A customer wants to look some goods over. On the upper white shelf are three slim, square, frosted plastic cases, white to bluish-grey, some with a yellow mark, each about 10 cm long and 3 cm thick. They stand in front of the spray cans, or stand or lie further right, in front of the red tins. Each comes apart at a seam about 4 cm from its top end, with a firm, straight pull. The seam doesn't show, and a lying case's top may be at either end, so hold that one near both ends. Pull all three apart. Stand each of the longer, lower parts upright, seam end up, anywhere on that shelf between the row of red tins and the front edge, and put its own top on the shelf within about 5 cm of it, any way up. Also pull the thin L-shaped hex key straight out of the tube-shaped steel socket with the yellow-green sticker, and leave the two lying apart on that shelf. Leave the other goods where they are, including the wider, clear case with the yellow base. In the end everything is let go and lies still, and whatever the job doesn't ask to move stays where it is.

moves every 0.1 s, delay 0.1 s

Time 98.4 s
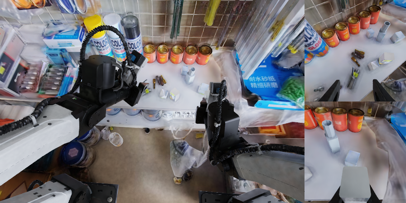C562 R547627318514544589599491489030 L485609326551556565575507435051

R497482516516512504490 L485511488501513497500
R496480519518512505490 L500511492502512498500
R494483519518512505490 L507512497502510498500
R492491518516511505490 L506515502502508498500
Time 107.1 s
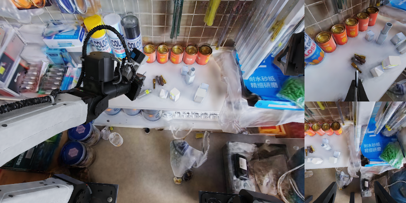C562 R572564305509581558599497487060 L490611333557553563572505430003

R497498482492495505500
R497498483492496505500
R496497484492496505500
R495499485493496505500
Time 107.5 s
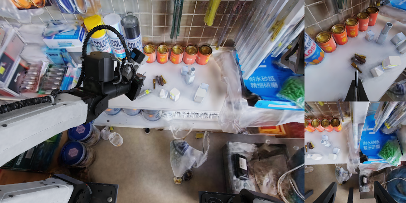C562 R573562305508583555599497489060 L490611333557553563572505430003

R494502485494497505500
R493504485495498505500
R492503486496498505500
R493502488497498505500
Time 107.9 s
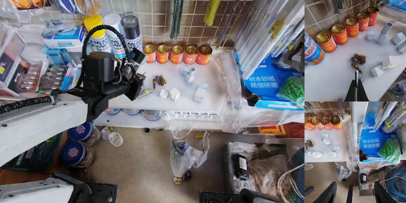C562 R574562304507585553599498490060 L490611333557553563572505430003

R493502488497498504500
R493502488497498504500
R493502488497498504500
R493502488497498504500
R493502488497498504500
R493502488497498504500
R494501489497499504500
R496500492498499503500
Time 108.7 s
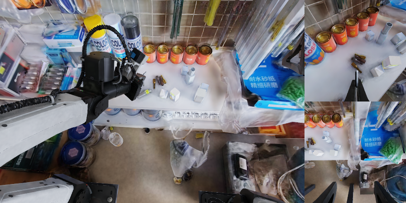C562 R573562303505586551600499491060 L490611333557553563572505430003

R497498494
R498497497
R499497497
R499497498
